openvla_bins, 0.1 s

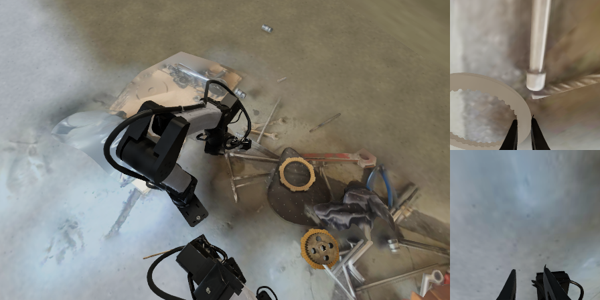R -7 342 645, 2 41 91, 85 -48 20, 27. L -29 -2 870, 0 41 91, -13 91 -40, 13. Camera 812, 0 -40 -92

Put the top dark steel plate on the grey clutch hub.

128 128 128 128 128 128 77 129 125 123 129 128 128 7
